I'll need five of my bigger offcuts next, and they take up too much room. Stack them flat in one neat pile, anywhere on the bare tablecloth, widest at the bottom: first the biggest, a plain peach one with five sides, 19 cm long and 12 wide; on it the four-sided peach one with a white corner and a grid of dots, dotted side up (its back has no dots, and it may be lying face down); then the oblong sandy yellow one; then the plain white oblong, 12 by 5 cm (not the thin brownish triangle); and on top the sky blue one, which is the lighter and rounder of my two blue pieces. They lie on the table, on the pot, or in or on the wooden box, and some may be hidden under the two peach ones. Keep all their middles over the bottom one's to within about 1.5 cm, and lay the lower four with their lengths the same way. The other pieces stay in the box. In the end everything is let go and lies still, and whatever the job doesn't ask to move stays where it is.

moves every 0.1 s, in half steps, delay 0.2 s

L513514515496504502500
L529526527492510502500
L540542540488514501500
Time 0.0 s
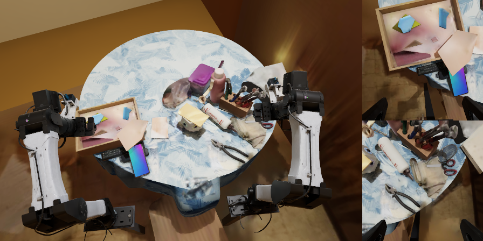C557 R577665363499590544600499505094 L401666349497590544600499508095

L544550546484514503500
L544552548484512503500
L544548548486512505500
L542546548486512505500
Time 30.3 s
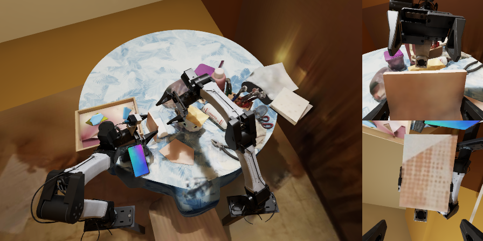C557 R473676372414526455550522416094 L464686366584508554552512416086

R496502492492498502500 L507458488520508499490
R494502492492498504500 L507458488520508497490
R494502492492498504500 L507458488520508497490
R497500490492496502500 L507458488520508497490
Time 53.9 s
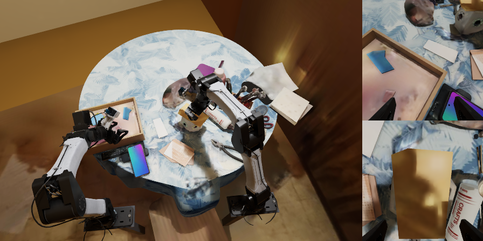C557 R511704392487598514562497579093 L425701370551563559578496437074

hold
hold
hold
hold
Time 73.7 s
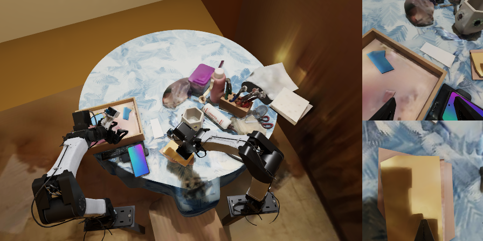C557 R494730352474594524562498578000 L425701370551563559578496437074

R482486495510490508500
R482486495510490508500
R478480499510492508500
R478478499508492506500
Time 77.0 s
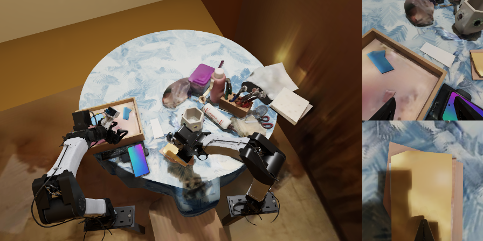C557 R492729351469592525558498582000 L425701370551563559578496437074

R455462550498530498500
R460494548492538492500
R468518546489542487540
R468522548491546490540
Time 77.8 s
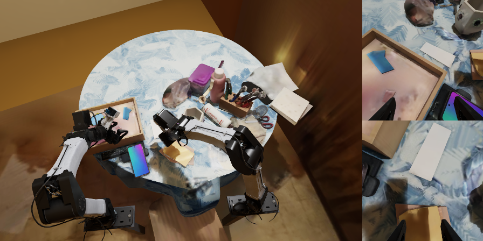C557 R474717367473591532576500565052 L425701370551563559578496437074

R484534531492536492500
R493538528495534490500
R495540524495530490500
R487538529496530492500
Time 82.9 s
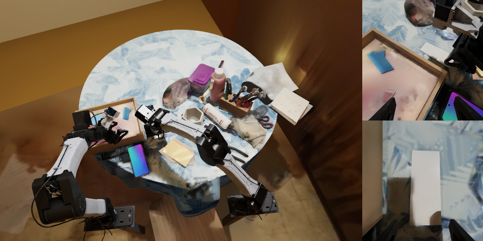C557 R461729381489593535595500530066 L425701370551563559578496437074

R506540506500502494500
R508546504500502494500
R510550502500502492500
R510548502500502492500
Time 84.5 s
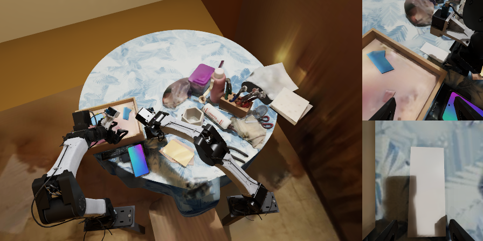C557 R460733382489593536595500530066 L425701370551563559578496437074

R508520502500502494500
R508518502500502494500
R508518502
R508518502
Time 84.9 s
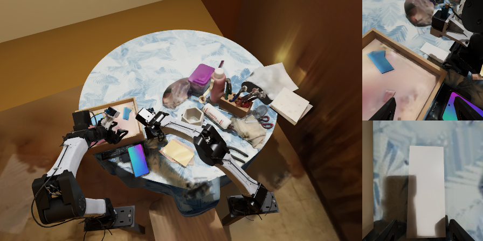C557 R461734382490593536595499530066 L425701370551563559578496437074

R506518502
R506518502
R506518502
R506516502
R506514502
R506510502
R504506502
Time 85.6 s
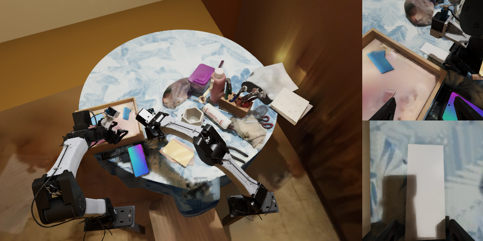C557 R461735382491593535596498530066 L425701370551563559578496437074

R504506502
R504506502
R504510502
R504512502
R504510500
R502508502
R502508500
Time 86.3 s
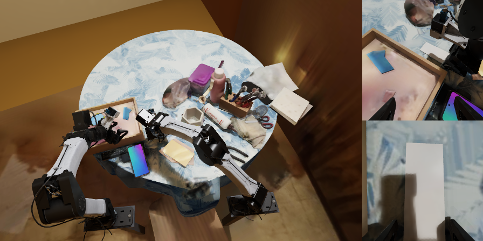C557 R461736382491593536596498529066 L425701370551563559578496437074

R502508500
R502508500
R502508500
R502508500
R502506500
R502506500
R502506500
R502506500
R502506500
R502506500
R502506500
R502506500
R502506500
R502506498
R502506498
R502506498
R502506498
R502506498
R502506498
R502506498
R502506498
R502506498
R502506498500500500460
R502506498500500500460
R504506498498500500460
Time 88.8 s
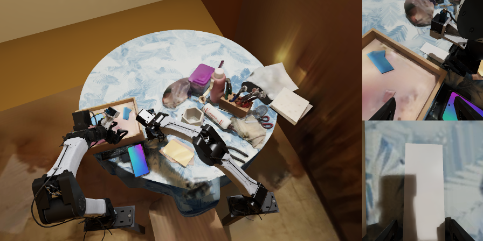C557 R461736382491593536596498529051 L425701370551563559578496437074

R504506496498500498460
R504506496498500498460
R506482494
R508458492
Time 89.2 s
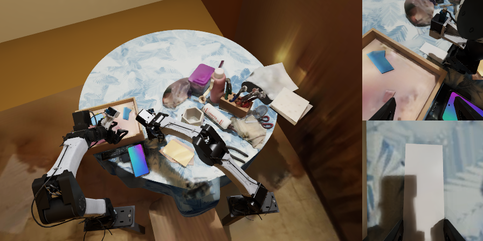C557 R461736383491593537596498529051 L425701370551563559578496437074

R523440479498492498490
R536422468498482500490
R550416454500474502490
R553408449502468506490
R542410452505466512490
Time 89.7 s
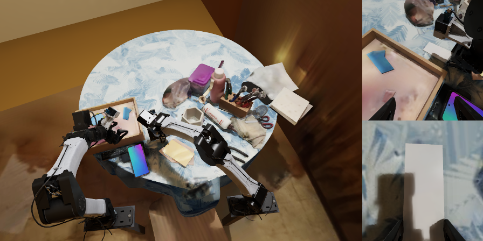C557 R467735378495594533594493534051 L425701370551563559578496437074

R534416458507464518490
R532428458507462518490
R532436456507462518490
R532444454507460518490
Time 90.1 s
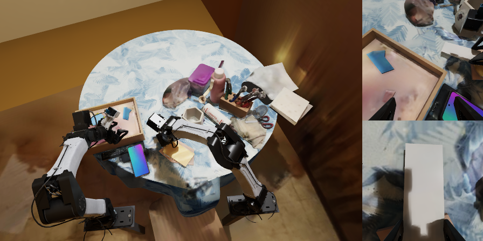C557 R478729367491595530587493548051 L425701370551563559578496437074

R532448456507462518490
R532452456507462518490
R530456457507462518490
R515458475505472518490
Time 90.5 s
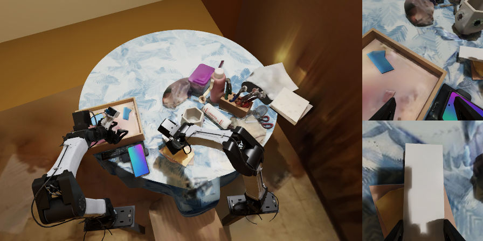C557 R488728357485595527578494563051 L425701370551563559578496437074

R511464481505474518490
R505470484505476518490
R513476479505478516490
R507470482505482516490
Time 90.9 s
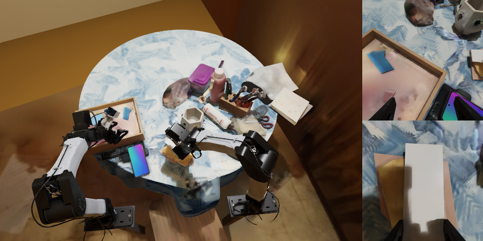C557 R494729352481595525569495572051 L425701370551563559578496437074

R496472492505484518490
R490476500505488518490
R488480501505490516490
R488480501505492514490
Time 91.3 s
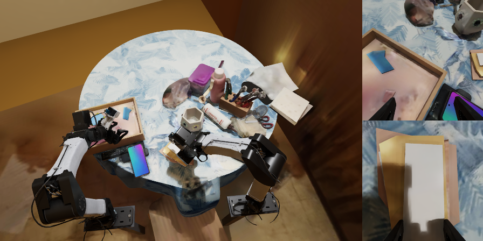C557 R497731348478595524564495577051 L425701370551563559578496437074

R490482500503492514490
R494486496503492512490
R498488494501492512490
R498486494500492510490
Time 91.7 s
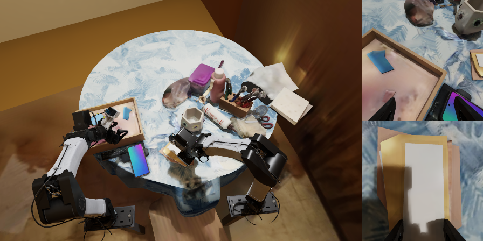C557 R496732348476594525563495578051 L425701370551563559578496437074

R498484494498494508490
R498484492498494508490
R498484492498496508490
R498484492498496508490
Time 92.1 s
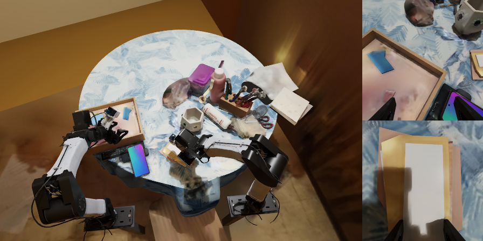C557 R496732348474593526562495578051 L425701370551563559578496437074

R498484492498496506490
R498484492498496506490
R498484492498496506490
R498484494498496506490
R498484494498496506490
R498484494498496506490
R498484494498496506490
R498484494498496506490
R498484494498496506490
R498484494498498506490
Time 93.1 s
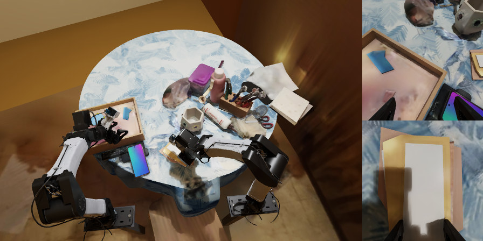C557 R496732348473593525561496579051 L425701370551563559578496437074

R500484494498498506490
R500484496498498506490
R500484496498498506490
R500484496498498506490
R500484496498498506490
R500484496498498506490
R500484496498498506490
R500484496
R500484496
R498484498
R496484502
R494490504
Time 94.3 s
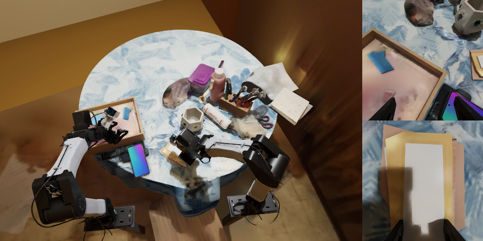C557 R497731347472593524561498579051 L425701370551563559578496437074

R496492504
R496492506
R496492506
R494496506
R494498508
R494502508
R494504508
R494504508
R492502510
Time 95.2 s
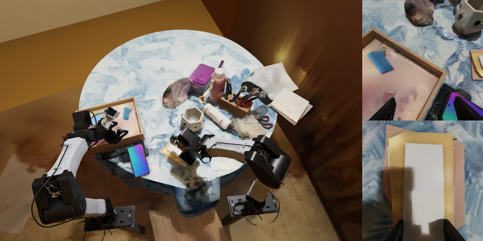C557 R497731347472593523560499580051 L425701370551563559578496437074

R490500509504500504515
R490500509504500504515
R490500509504500502514
R492500508
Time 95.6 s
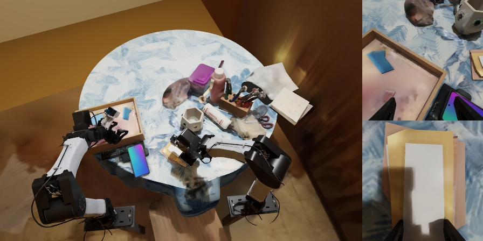C557 R497731347472593523560499580058 L425701370551563559578496437074

R494502508
R494500508
R494492508
R494482508
R500462508 L477502513496496502500
R505440510 L455506528492492506500
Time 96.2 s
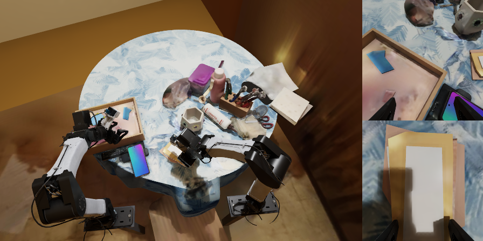C557 R497731347472593523560499580065 L425701370551563559578496437074

R525430517 L436508541483488511500
R543432520 L420510548477484517500
R561452517 L418514544471482519500
R567468513 L416520538467480520500
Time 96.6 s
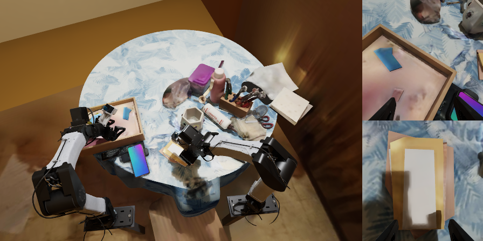C557 R501723349471592525561498579065 L419702377546568557581495441074

R572482508496494498500 L416528530463480520500
R576488502496494496500 L415532528461478520500
R576490502496494498500 L413534526461478520500
R572490502496492498500 L413536524459478522500
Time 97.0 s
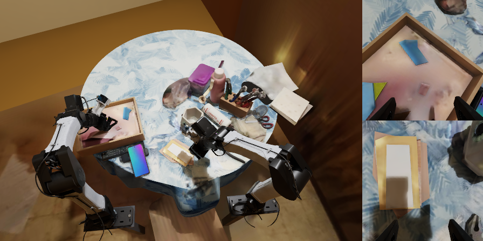C557 R513717352471592526563498578065 L407703386535578551586495449074

R572492504496492498500 L413538522459478520500
R570494501496492498500 L415538520459476520500
R546498496496490498500 L440532501467482514500
R538498496496490500500 L446534495467482512500
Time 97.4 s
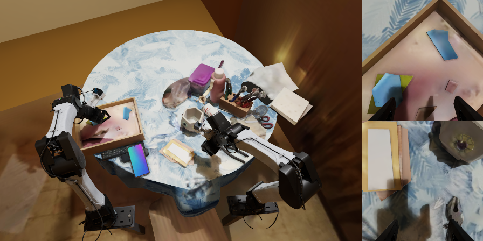C557 R526715355471592526564498577065 L394706394522588542591497458074

R534500496496490500500 L452532494469484510500
R536498498498494500500 L448528505473482511500
R530498497 L456528498476484509500
R520500495498494502500 L465530488476486509500
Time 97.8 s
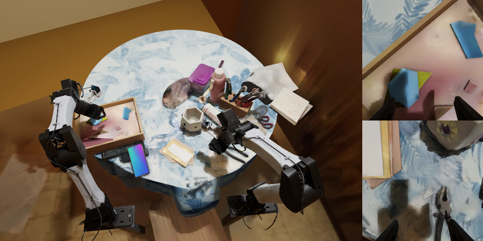C557 R533714356471592525563498578065 L388709398515593534593498464074

R518502497496494502500 L471528487478488507500
R518502497496494502500 L472526491482490507500
R514500497496496502500 L474528491482490505500
R510500497 L476528491484490505500
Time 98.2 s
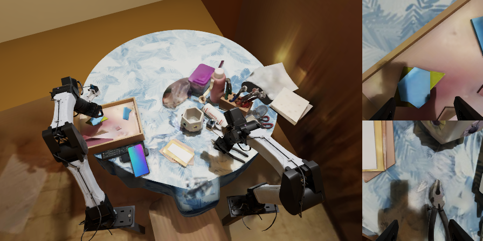C557 R537714356471592525562498579065 L384712399510595528595499468074

R510498498 L476526491484490505500
R512498501 L476524491484490505500
R508498498 L480520491486492505500
R502496498 L485518487488492503500
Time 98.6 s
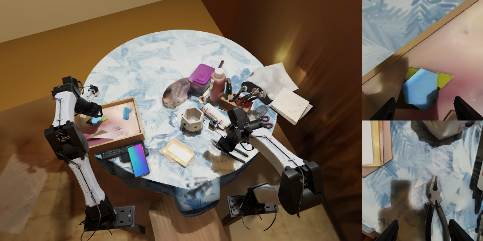C557 R540714356471593524562499579065 L382714400508597525596500471074

R496496498 L489516485490494502500
R496498498 L491514486490494502500
R496498500 L491514488492496502500
R496498500 L491514488492496502500
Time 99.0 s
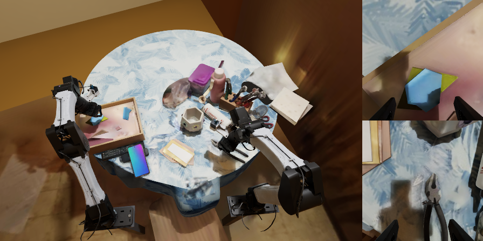C557 R541714356471593524561499579065 L381715400507597523596500472074

R496498500 L491512490492496502500
L491514488492496502500
R496498500 L491512488492496502500
L491514490492496502500
L491512488492496502500
L491512490492496502500
L491514490492496502500
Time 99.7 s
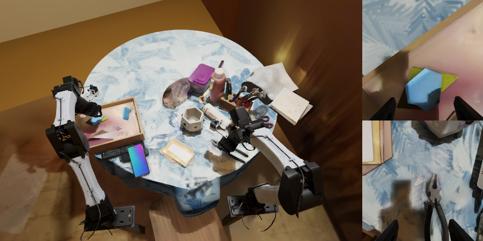C557 R540714356470592523561499580065 L381715400506597523596500472074

L491512490492496502500
R500498504 L491512490492496502500
R500498504 L491512490492496502500
R500498504 L491514490492496502500
R500498504 L491514490492496502500
R500498504 L491514490492496502500
L491514490492496502500
L491514490492496502500
L491514490492496502500
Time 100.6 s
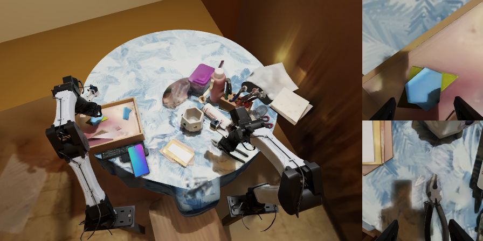C557 R540714356470592524561500580065 L381715400506597523596500472074

L492512492494496500500
L494508494
L494502496
L496498498
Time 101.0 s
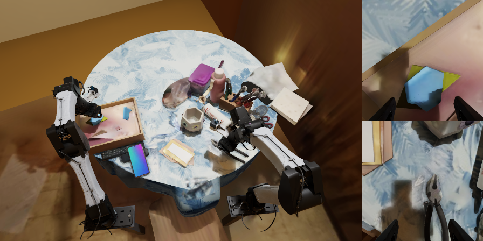C557 R540714356470592523561500580065 L380717399506598520596500473074

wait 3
L498510498
L498520498
L498526496
L500528496498498500500
L498518498
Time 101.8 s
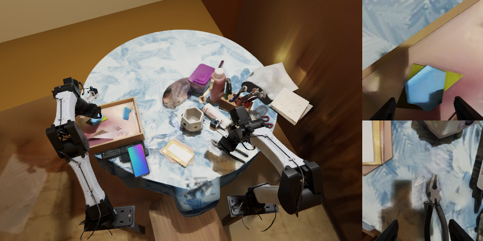C557 R540714356470592523561500580065 L380719398506598519596499474074

L498514502
L500518500
L500518500
L500514500
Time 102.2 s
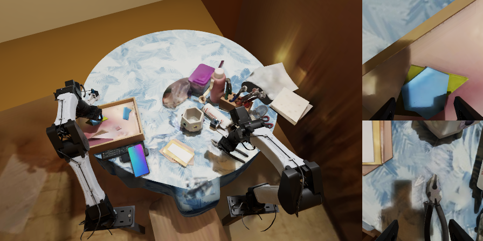C557 R540714356470592523561500580065 L380722398506598518597499475074

L500508502
hold
hold
hold
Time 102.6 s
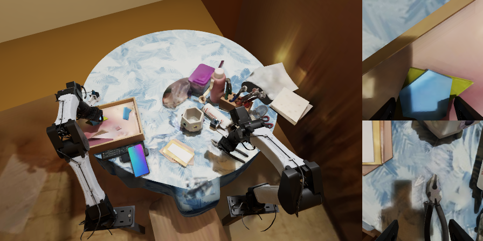C557 R540714356470592523561500580065 L380724398506598518597499475074

hold
hold
L502496498
L502496498
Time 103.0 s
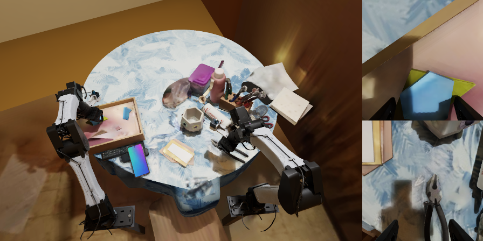C557 R540714356470592523561500580065 L380724398506598519597499475074

L502496496
L502496496500500500460
L502496496500500500460
L504498496500500500460
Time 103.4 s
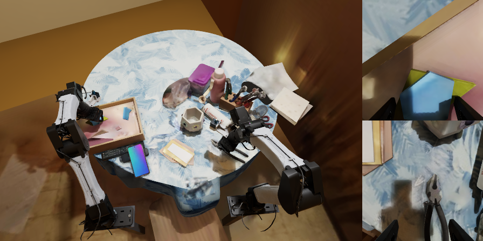C557 R540714356470592523561500580065 L379724399505598520597500475058

L504498496498500500460
L504498494498500498460
L510476493
L514456491
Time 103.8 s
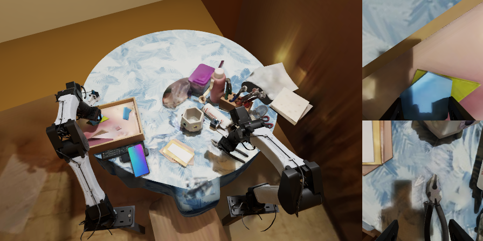C557 R540714356470592523561500580065 L379724399505598520597500475058

L537442484498504500490
L557432479
L575428476504518500490
L588428470506530500490
L588438470506538500490
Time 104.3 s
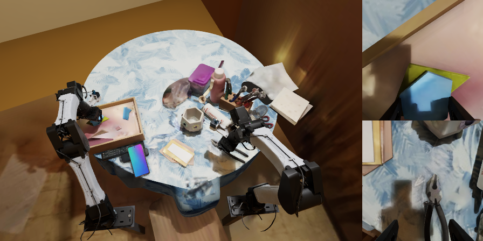C557 R540714356470592523561500580065 L384720396506598517596498474058

L586452468506542500490
L588462468504544498490
L592466469504544498490
L591464472506546496490
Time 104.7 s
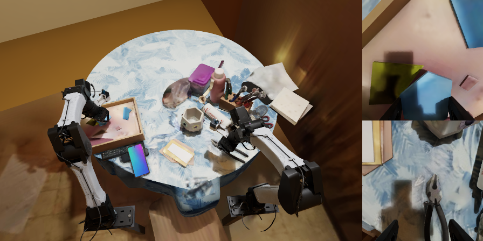C557 R540714356470592523561500580065 L397715390508599515590499457058

L591464472508546496490
L591466472508546496490
L591468472508546496490
L593472473508546494490
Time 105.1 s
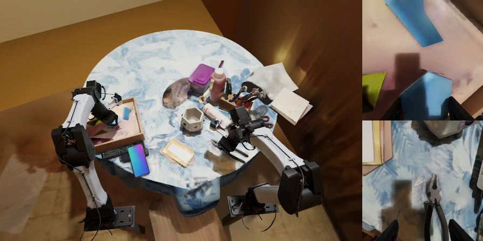C557 R540714356470592523561500580065 L410714385511599512580499440058

L592474471508546494490
L592476469508546494490
L592478471508546494490
L592478471508546494490
